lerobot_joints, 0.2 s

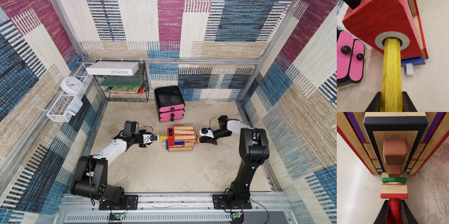R joints -1 115 73 -52 -51 -96, 343 -184 48, -4 77 -63, 100 5 0, 17. L joints -11 85 46 -11 41 75, 328 128 111, 35 -74 -57, -88 -4 -48, 25. Camera -105 47 911, 63 -1 -78, -1 -100 1
{"right_j1.pos": -1.3, "right_j2.pos": 114.6, "right_j3.pos": 73.0, "right_j4.pos": -52.3, "right_j5.pos": -50.7, "right_j6.pos": -96.4, "right_grip.pos": 19, "left_j1.pos": -10.6, "left_j2.pos": 84.6, "left_j3.pos": 45.9, "left_j4.pos": -11.0, "left_j5.pos": 40.9, "left_j6.pos": 75.0, "left_grip.pos": 28}

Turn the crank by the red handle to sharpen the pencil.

{"right_j1.pos": -0.8, "right_j2.pos": 114.9, "right_j3.pos": 73.1, "right_j4.pos": -51.8, "right_j5.pos": -51.7, "right_j6.pos": -95.9, "right_grip.pos": 0, "left_j1.pos": -10.6, "left_j2.pos": 84.6, "left_j3.pos": 45.9, "left_j4.pos": -11.0, "left_j5.pos": 40.9, "left_j6.pos": 75.0, "left_grip.pos": 0}
